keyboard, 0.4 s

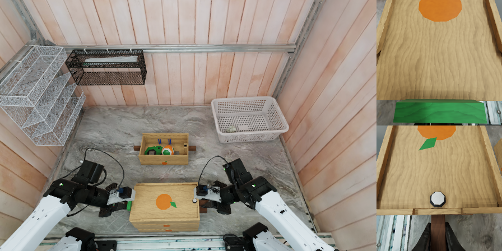R 60 745 245, -71 71 -1, -2 -1 100, 18. L -215 746 239, 70 71 2, 3 1 -100, 18. Camera 882, 0 77 63, 100 0 0

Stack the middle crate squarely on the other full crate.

R> a1 r1 w1 z17 L> d1 r2 w1 z17
